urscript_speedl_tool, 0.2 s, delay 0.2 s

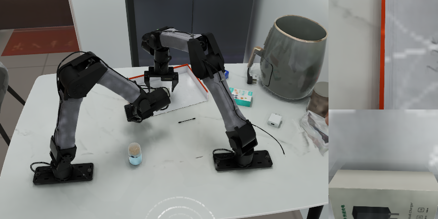R -32 916 1107, -4 100 -5, 100 4 3, 92. L -135 941 1001, -27 66 70, 94 1 35, 3. Camera 967, -1 68 73, 100 2 0

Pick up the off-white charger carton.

speedl(in_tool([0.002, -0.003, -0.001, 0.00, 0.00, 0.00]), a=5) # right
rq_move(0) # right
speedl(in_tool([-0.004, -0.005, 0.004, 0.01, 0.01, -0.01]), a=5) # left
rq_move(253) # left
